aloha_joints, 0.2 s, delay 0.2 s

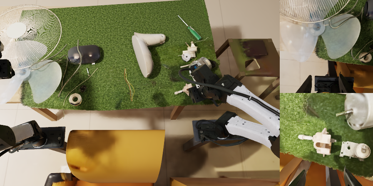R joints 38 56 37 -55 8 18, 163 -298 91, 31 8 -95, 34 -94 3, 58. L joints 19 71 79 -84 5 16, 221 461 233, 25 1 -97, 4 -100 0, 41. Camera -168 -25 1036, 34 -2 -94, -5 -100 1
[0.326, 1.245, 1.376, -1.463, 0.083, 0.280, 0.45, 0.669, 0.974, 0.642, -0.951, 0.132, 0.307, 0.63]

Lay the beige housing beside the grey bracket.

[0.326, 1.245, 1.376, -1.463, 0.083, 0.280, 0.44, 0.702, 0.911, 0.840, -1.161, 0.143, 0.347, 0.63]
